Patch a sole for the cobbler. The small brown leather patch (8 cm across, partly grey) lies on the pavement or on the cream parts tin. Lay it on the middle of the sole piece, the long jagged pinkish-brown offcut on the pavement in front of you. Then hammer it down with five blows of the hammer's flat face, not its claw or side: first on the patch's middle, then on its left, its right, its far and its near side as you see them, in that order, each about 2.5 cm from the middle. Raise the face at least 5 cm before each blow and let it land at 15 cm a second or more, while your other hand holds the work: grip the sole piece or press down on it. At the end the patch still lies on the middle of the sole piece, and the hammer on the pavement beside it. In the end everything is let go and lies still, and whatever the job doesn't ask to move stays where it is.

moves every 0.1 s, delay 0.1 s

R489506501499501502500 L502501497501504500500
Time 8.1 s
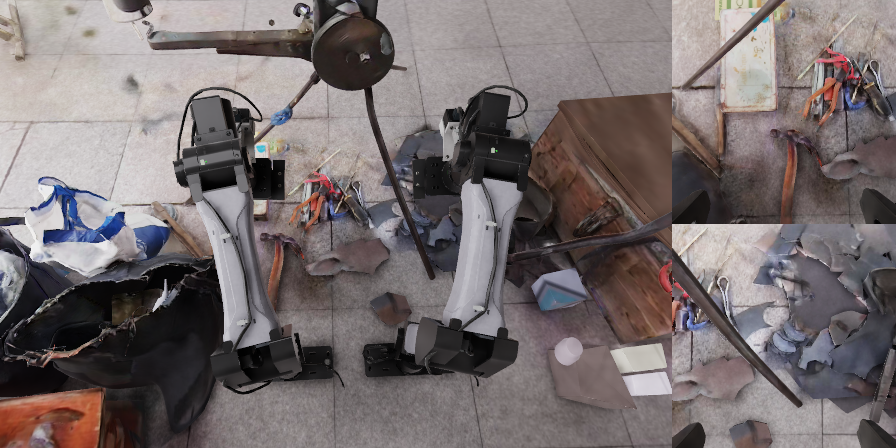C562 R555652354499589546600499502092 L465650352500587550600499501092

R479512501498502505500 L505502494502509499500
R464521502497503508493 L507502490503514499500
R454523503497505510493 L509500488506518499500
R443525501497504512489 L509499485508520500500
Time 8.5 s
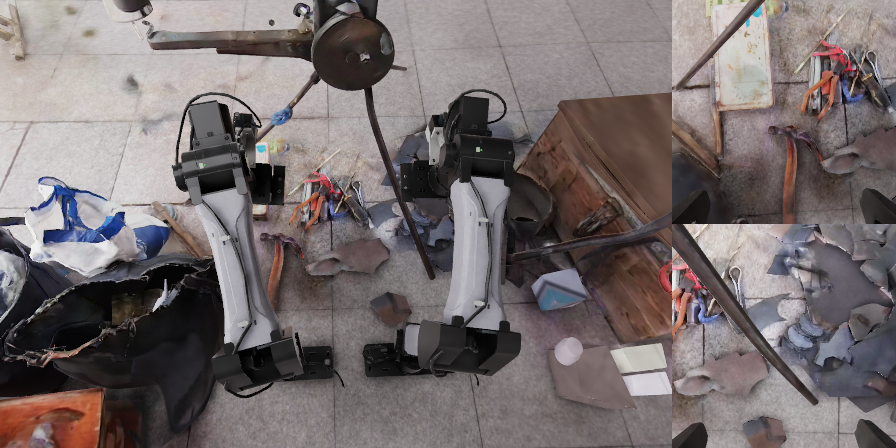C562 R547659354494591540600505504088 L466652350503587549600499495092

R436526499497504514493 L509500482508520500500
R428529494495503517489 L509502480507519500500
R422530493494503520492 L509504478507519500500
R420531492493503520489 L510507476506519500500
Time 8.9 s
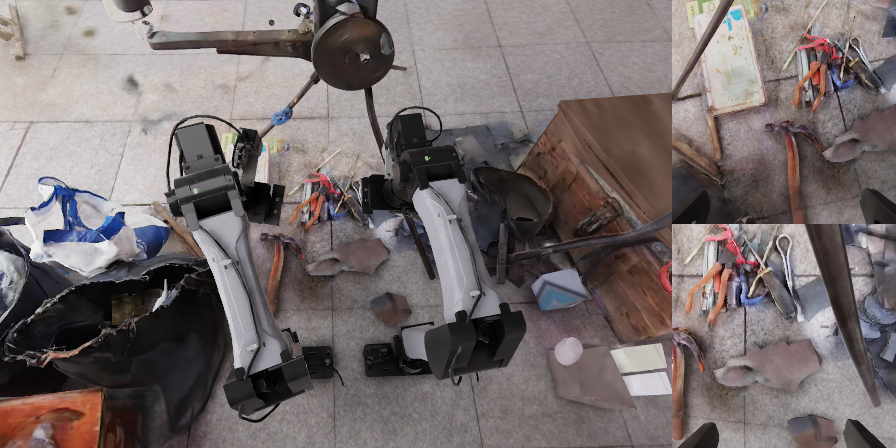C562 R526671351484594531599515505074 L467653344510585552598501480092

R419533492492504520493 L511508473506518499500
R420535493490505518489 L513508472505517498500
R420538494488506517492 L515509470504516497500
R423538494487506515489 L516509471504515496500
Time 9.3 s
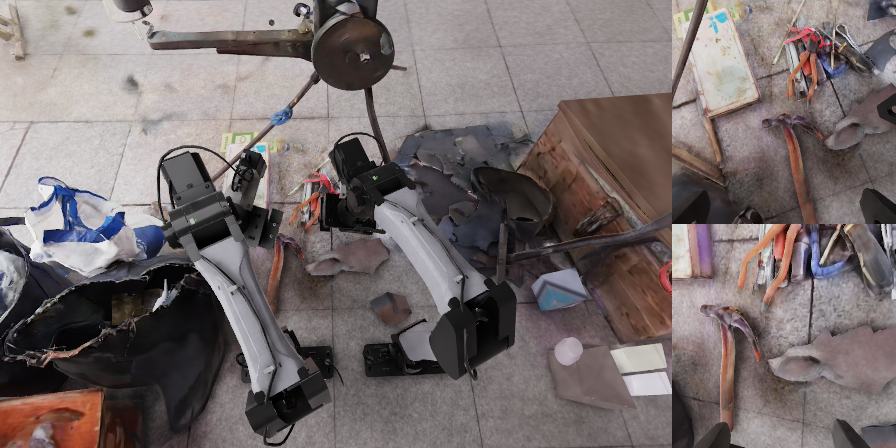C562 R502683345470593520595529504060 L467656336515582555595504468092

R426538492488506515493 L516509472505513496500
R432536491488506513500 L517508475506511496500
R437535490488506511500 L517507477507510495500
R447533491489505508500 L517505480507507494500
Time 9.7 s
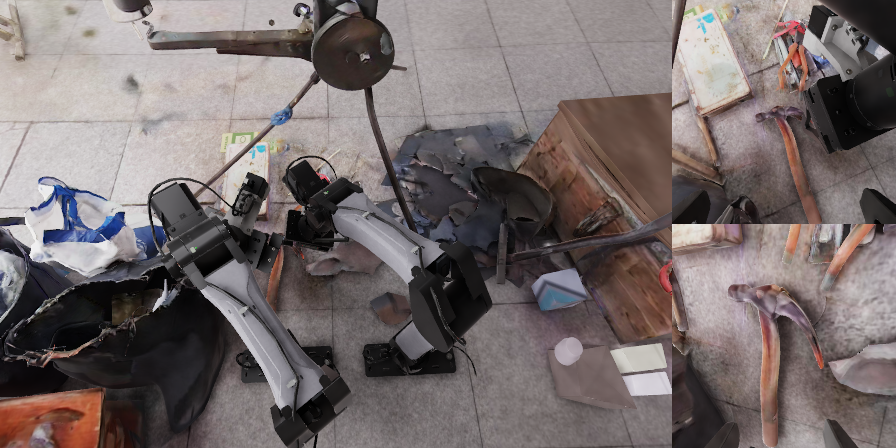C562 R481697341463592509593538498051 L468659329518579558592507462092

R456532490490504505500 L517505483506505493500
R471527492491503503500 L519505486506503492500
R482523494492502501500 L520505487506502491500
R491516496494501500500 L519505489505501491500
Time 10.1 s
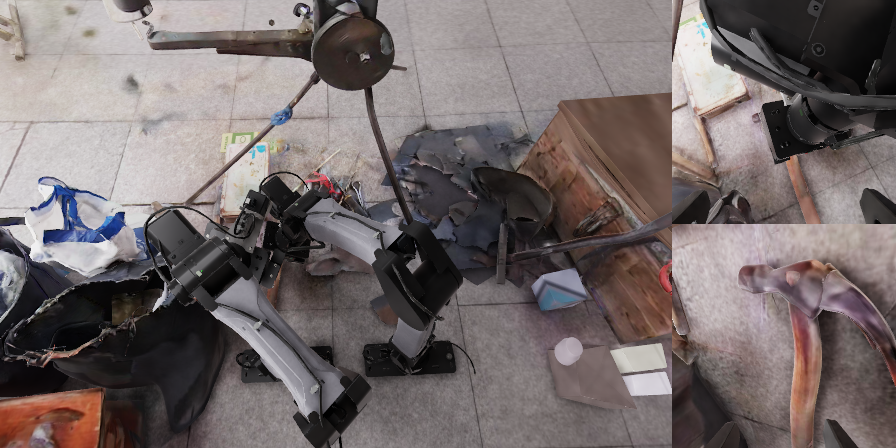C562 R469707339461592502592539492051 L469661325519575563592509462092

R494511496496500500500 L518504491504500491500
R499507495497499498500 L512503495502500494500
R504507494498499496500 L505502498501499496500
R504506493498499496500 L504500498501499497500
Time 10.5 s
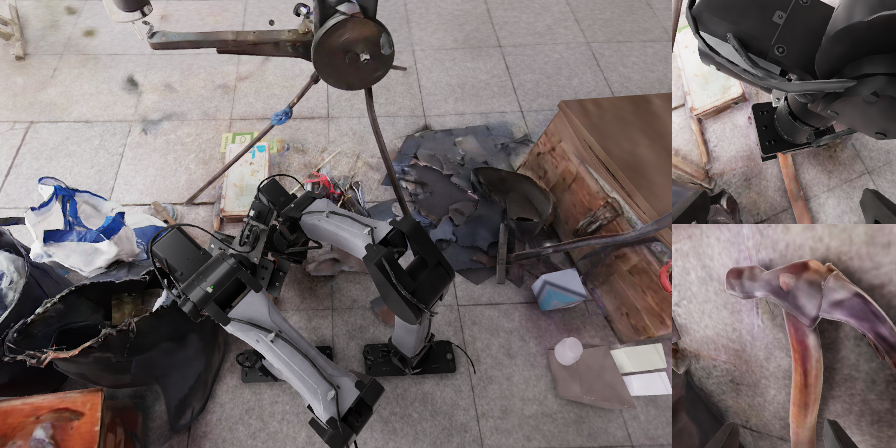C562 R468710339461592501592538490051 L471663323519573566593509463092

R504506493498499496500 L505500498500500497500
R503506493497499496500 L506500498500500497500
R503506493497499496500 L506500498501500497500
R504506493497499496500 L506500498500500497500
R503505494497499496500 L506500498500500497500
R503505493497499496500 L506500498500500496500
R503505493497499496500 L505500498500500496500
R503504494498499497500 L506500498500500496500
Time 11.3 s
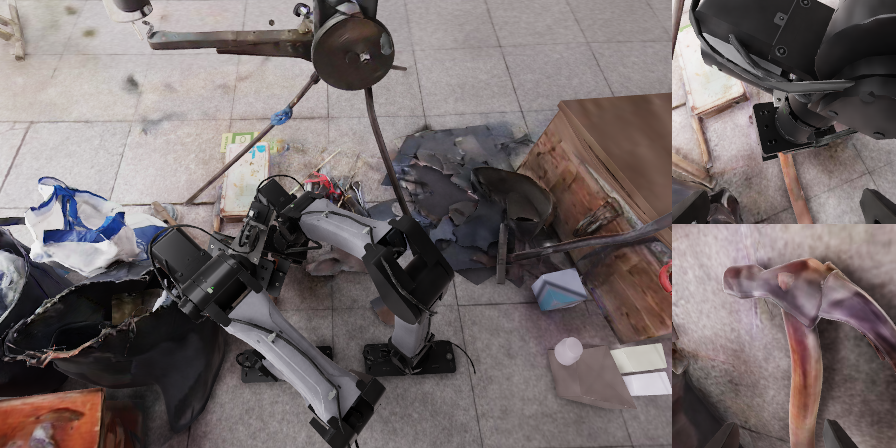C562 R468710339462592500592538490051 L470663323518573566593509464092

R503504494498499497500 L506501498500500496500
R504504494498499497500 L506500499500500496500
R503504494498499497500 L506500498500500496500
R503504494498499496500 L506500498500500496500
R503504494498499496500 L506501498500500496500
R504505494498499497500 L506500498500500496500
R503510493496499496500 L510501499503498492500
R503516492495498494500 L514501500505495487500
R502524491494498493500 L519501501508492481500
R501528491493497492500 L522498503511490477500
R500525492494497493500 L525499502511490474500
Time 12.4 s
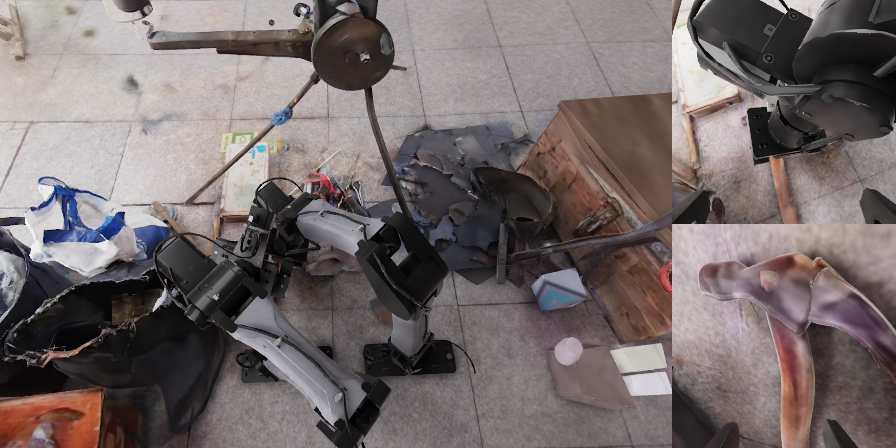C562 R469715338465594497593534489051 L473665322520569570595503469092

R499521494495497494500 L528501500510490473500
R497514496496497496491 L530502498509490472500
R496509498497498497491 L532503496509491471500
R496505499498498498486 L532504495508492470500
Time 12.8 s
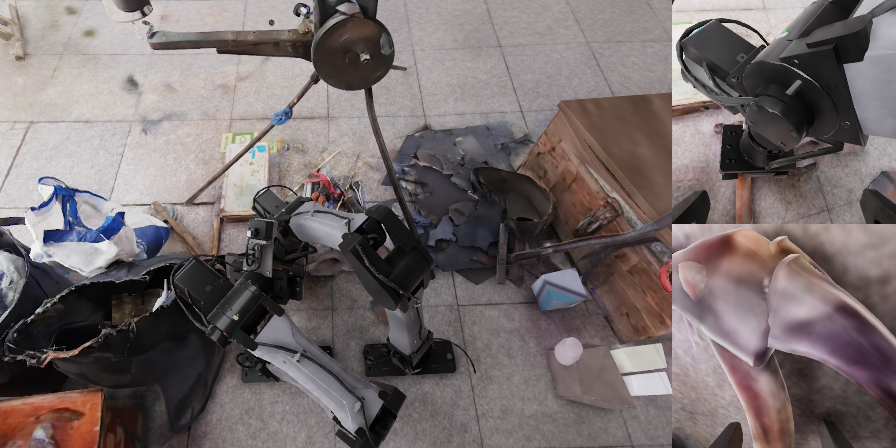C562 R469722336471595492595528488045 L479668321525558577597486479092

R497505498498498498491 L533505495508493469500
R498506497498498498462 L536506493507497470500
R498506497498498498466 L537506492507499471500
R499506497498498497478 L535505492508504476500
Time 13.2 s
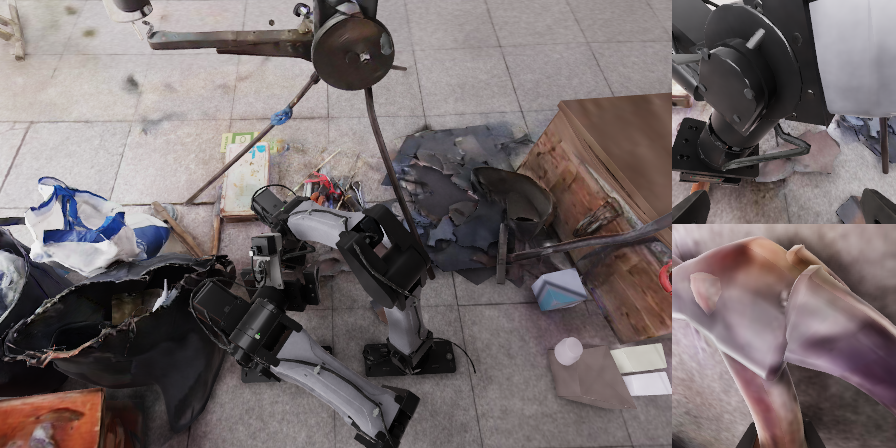C562 R468722337470595492595529488024 L486672320530546583593468484092

R500506496498498497478 L533504493510507482500
R500506496498498497478 L532504492512513490500
R500506496498498497490 L532505490515518497500
R500497496498498497490 L531506489517525506500
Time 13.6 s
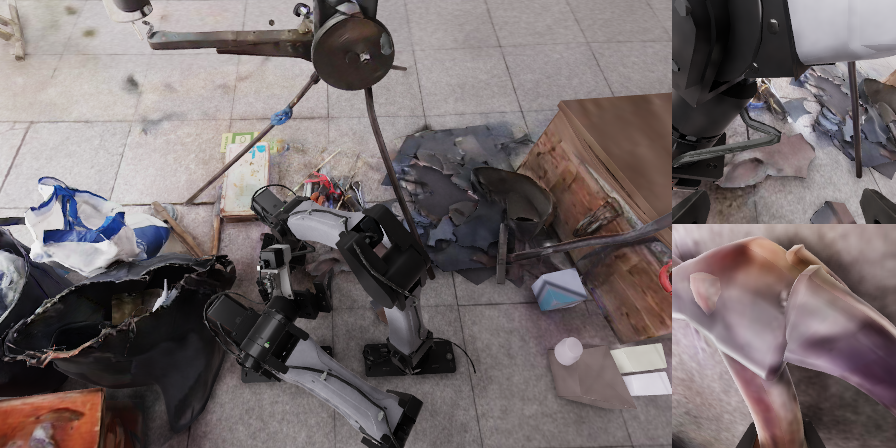C562 R468722337470595492595529488024 L493677319540537584588459476092

R499489496499497498490 L527506490520529514500
R498475498500497499490 L521509494520531522500
R496461500502497501490 L516513497519531527500
R501453510507497502490 L517512500518532526500
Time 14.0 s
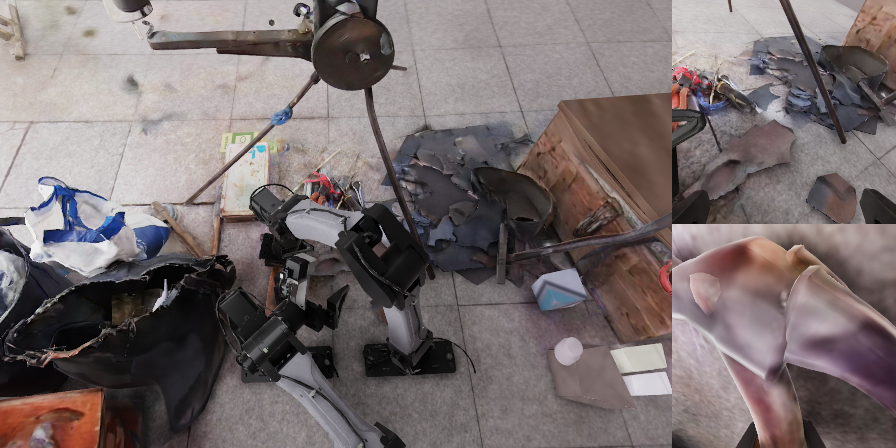C562 R469721336473596490596526488024 L502682315560534572580478444092

R506448519513496503490 L516510505515529522500
R512443526517498505490 L518510511513526518500
R514437529520499506490 L521512512512525516500
R517434535522501508490 L525516513512524514500
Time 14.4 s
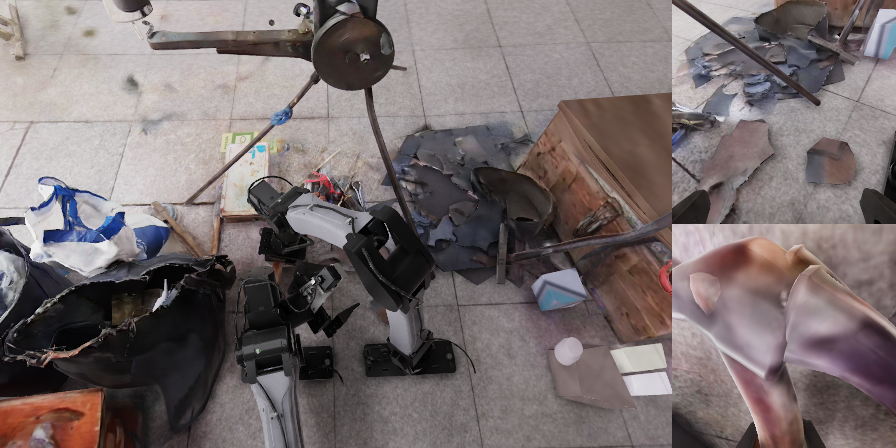C562 R470714338474596494596526492024 L510686312577541549552504415092

R518433537523502508490 L527517514513522512500
R519433538523503508490 L531520512515522511500
R520433538524505507490 L534520511516522510500
R522433537524506506490 L536522509516522509500
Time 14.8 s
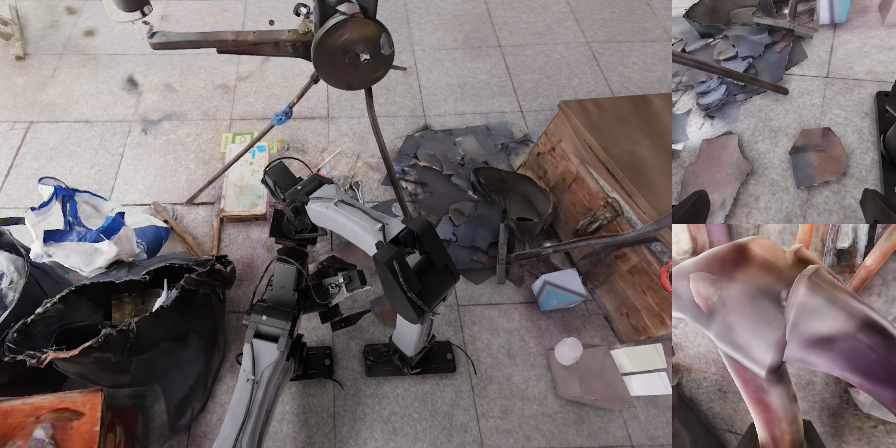C562 R476702347470595508595531492024 L520693313582550527523514404092

R524433536523508505490 L536523508515522508500
R526435531520512504490 L535525505514522507500
R529438527517516504490 L533525503513523506500
R531448518511519500490 L531522499510524504500
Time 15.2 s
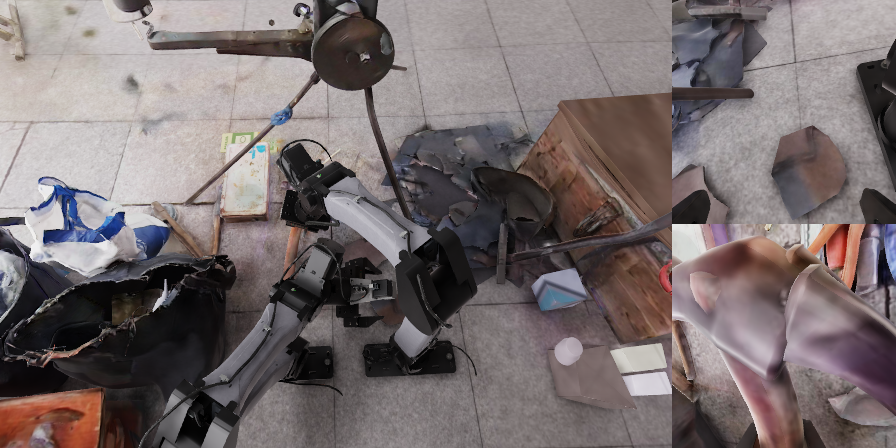C562 R484692354471593522594532488024 L531704313580559509496520402092

R533456510505522496490 L529517497506524502500
R532462503499523492490 L522509500503517500500
R532467497495523488490 L518501504501511499500
R526474497493520487490 L513496503500507497500
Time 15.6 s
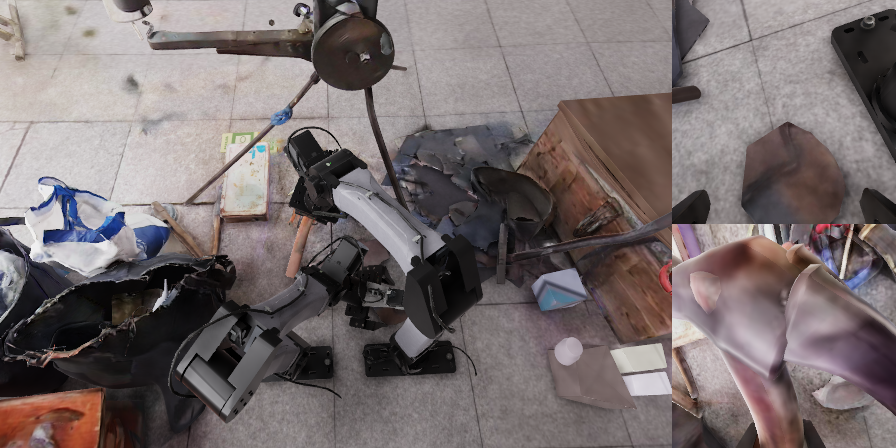C562 R491684356481595526592526471024 L536716311574567493476516404092

R522484497492517486490 L510496500499506497500
R515493494492511491490 L507495496497504498500
R510498493494506495490 L504495495496503499500
R507495494497503498490 L505493496497503498500
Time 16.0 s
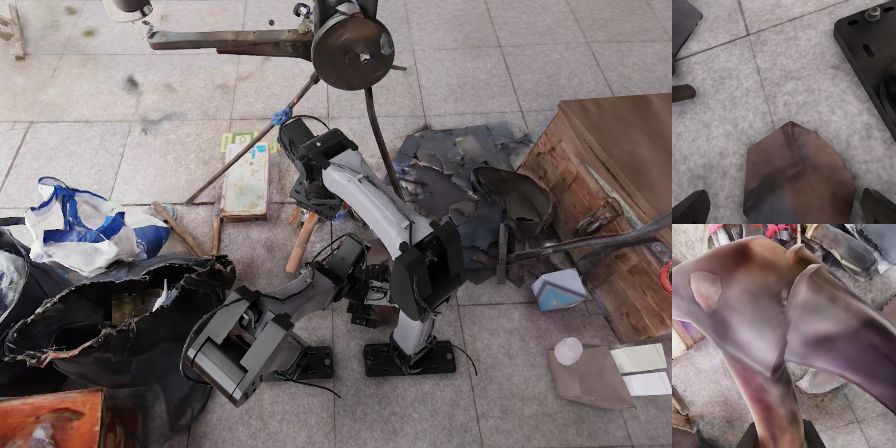C562 R495683355495598517589512457024 L537717312573568491474515404092

R505491498 L505494495497503498500
R504490500 L504494495497503498500
R503489501502502501490 L504494495497503498500
R502488501503502501490 L504494495497503498500
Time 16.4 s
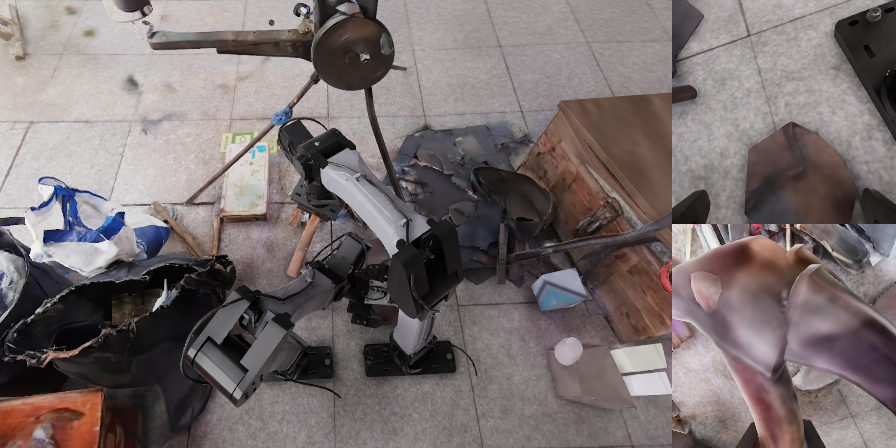C562 R496684354496599514589510456024 L537717312573568491474515404092

R502488501503502501490 L504494495497503498500
R503489501503502501490 L504494495497503498500
R503488501503502501490 L504494495497502499500
R503488501503502501490 L502496496497502499500
R503489501503502501490 L501499496
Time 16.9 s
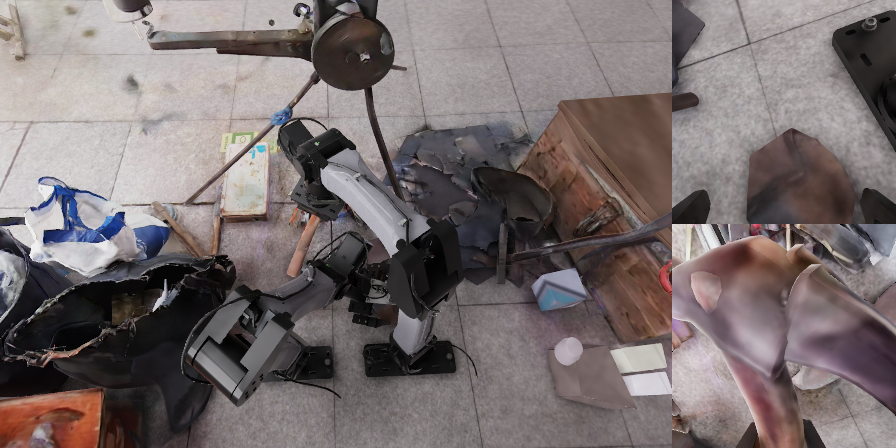C562 R496684354496599514589510456024 L538716312574567489473514405092

R503488501503502501490 L500500497
R503489501503502501490
R503489501503502501490
R504489501503502501490
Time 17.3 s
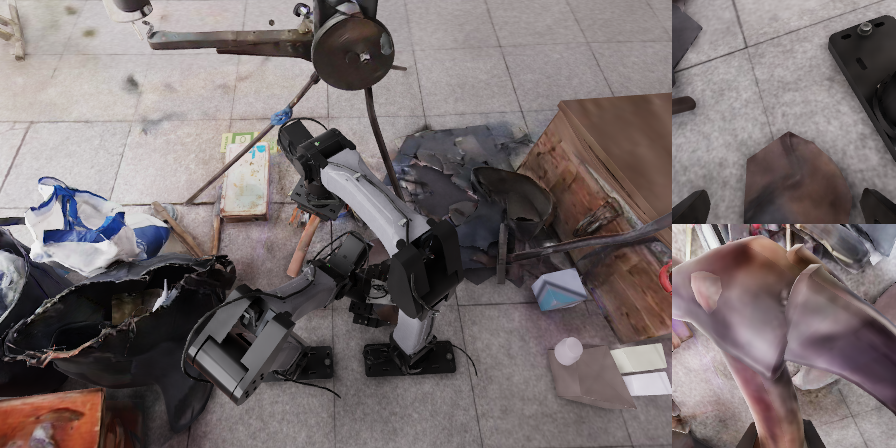C562 R496684354496599514589510456024 L538716311574566488473513405092

R506487507507501498490 L500506498496500503500
R509485512512501496490 L500511497493499505500
R513483520518500493490 L501516497491499507500
R516480527523500491490 L500518497491499507500
R518476528526500490490 L500515499492498506500
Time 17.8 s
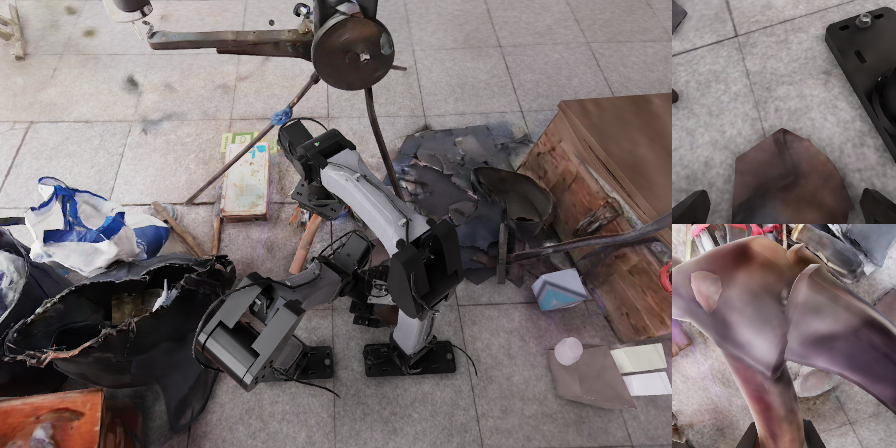C562 R497684356500598518589508456024 L538719311570569483471506404092

R518471527527499490490 L500513499493498505500
R519466525528499490490 L500508500495498504500
R519463525528499490490 L501505500496498503500
R520462525528499489490 L499504499497498502495
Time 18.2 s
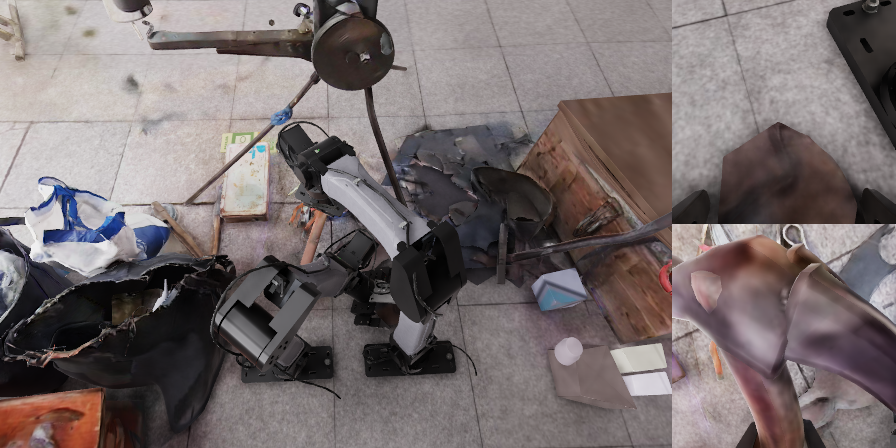C562 R501684361509594532591505459024 L538723311568571479471499404092

R521462525527500489490 L498505498497498502495
R521461524526499488490 L497505498497498503484
R521460523526499487490 L497505498498498503486
R522459522525499486490 L497504498498498502460
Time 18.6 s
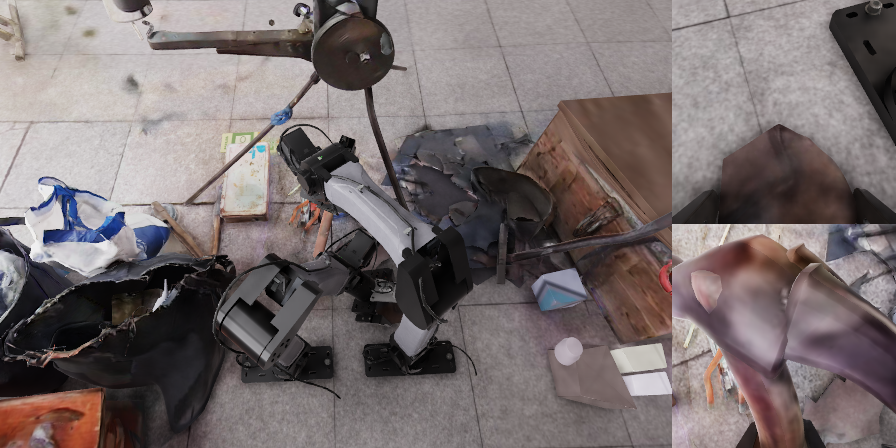C562 R505682366517588545592501462024 L539723311568570479471499404080

R522458521525499486490 L497504498498498502460
R524458519523498485490 L497503498498498502460
R525458517522497484490 L497502497499498502460
R526458515518496482490 L497498497500498500490
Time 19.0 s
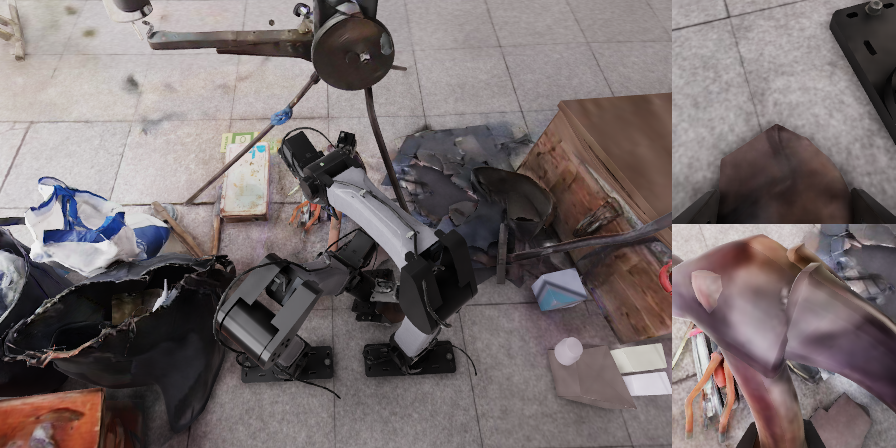C562 R509680369526580554594493467024 L539723311568570479471499404078

R528458513515495481490 L497494498502498499490
R529459509511493479490 L497485497505499496490
R529460503506492477490 L496480495507499493490
R531462499502491476490 L484481500505494493490
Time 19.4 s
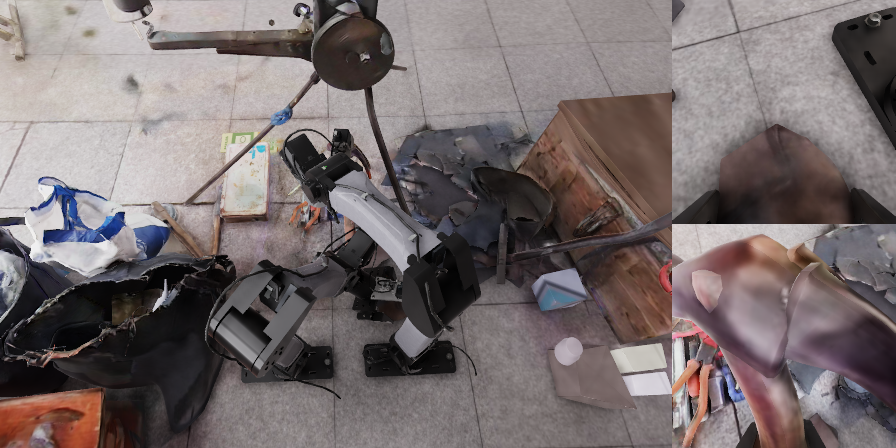C562 R513678370532575558595477477024 L540719312571568483472505404078

R533464494497490475490 L472486505500488494490
R531469492493489478490 L461490524499480496490
R527473492490489481490 L455493538500476497490
R520475490489490487490 L455494546501477500490
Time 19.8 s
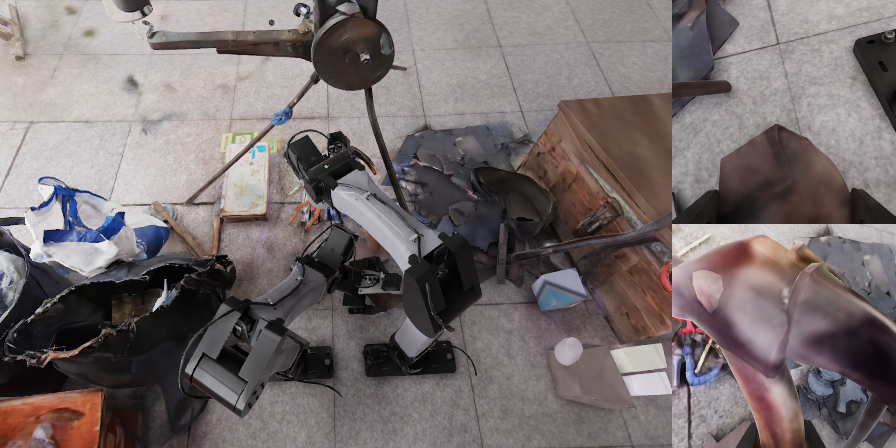C562 R518678368539575554590456496024 L532712319577563498488512402078

R513479488487490493490 L456494550502479502490
R511483485485492496490 L462494550503484504490
R512487483484494496490 L466496551503486506490
R513489483484495497490 L478506530498492506490
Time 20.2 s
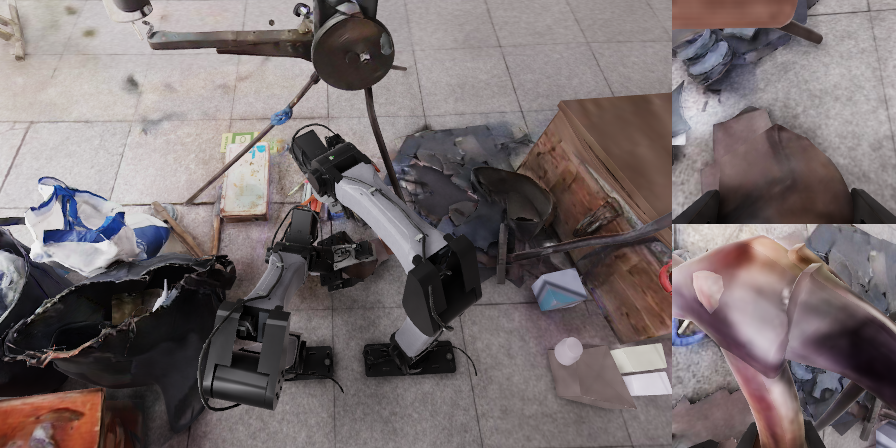C562 R520677364539581545586451514024 L518709336574564518512514402078

R513490483484496498490 L487515513494496505490
R513488486487498499490 L493517501494499504490
R512487490490499499490 L493514499495499504490
R508485496497500500490 L494506504499498503490
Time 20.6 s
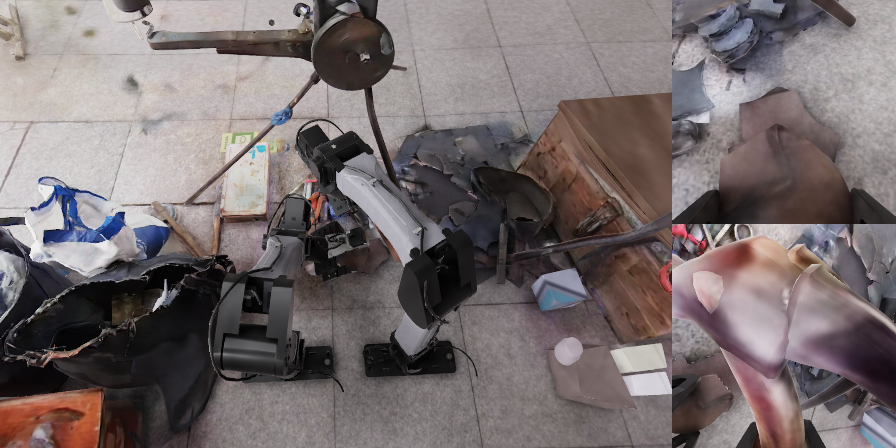C562 R522678359538587531585454527024 L515712341572567518515510402078

R506484501503501500490 L494502509501497502490
R505484503506501500490 L494501509502496502490
R506483503506501499490 L494502507501496502490
R506484503506501499490 L494502506501497502490
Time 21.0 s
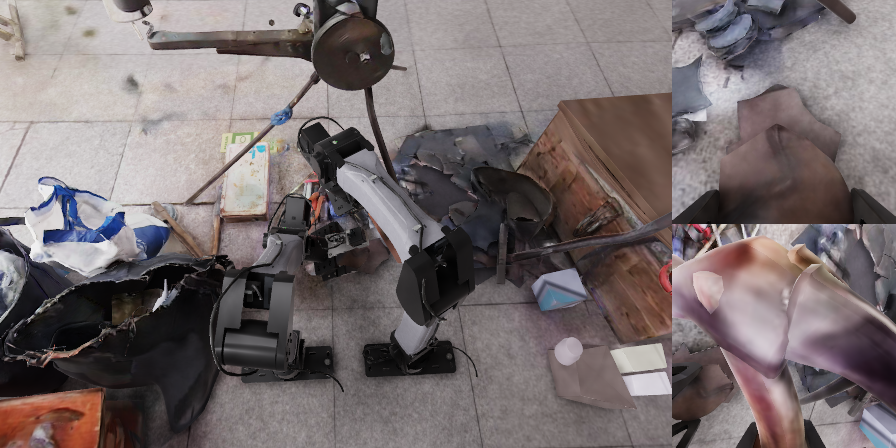C562 R522678358537589528585455529024 L515713341572567517515509402078

R506483503506501499490 L494502506501497502490
R506484503506501499490 L494502506501497502490
R506484503506501499490 L495502506501497502490
R506484503506501499490 L495502506501497502490
R506483503506501499490 L495501505501497502490
R506484503506501499490 L496501505501497502490
R506484503506501499490 L496501505501497502490
R506484503506501499490 L496501505501498502490
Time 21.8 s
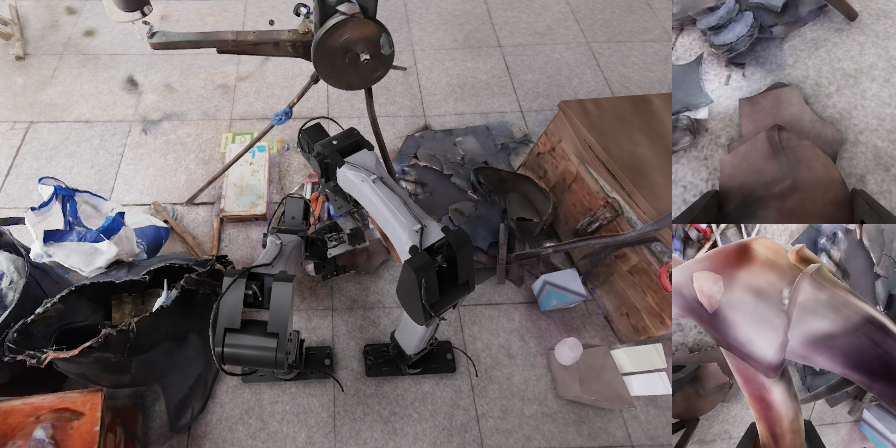C562 R522678358537589528585455529024 L514713341572568518516509402078

R506484503506501499490 L496501505501498501490
R506484503506501499490 L496501505
R506484503506501499490 L497501504
R506485503506501499490 L497500504
R506487502505501499490 L497500504
